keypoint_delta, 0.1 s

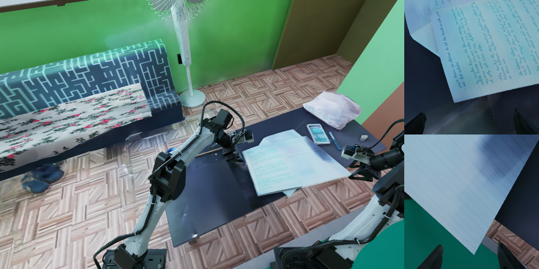R 618 739 365, -32 94 15, 53 5 85, 57. L 152 723 467, 69 73 -4, -5 -1 -100, 92. Camera 802, -2 79 62, 100 3 0

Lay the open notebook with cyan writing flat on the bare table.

R495493493507504508501499501 L510512496500495495508496494
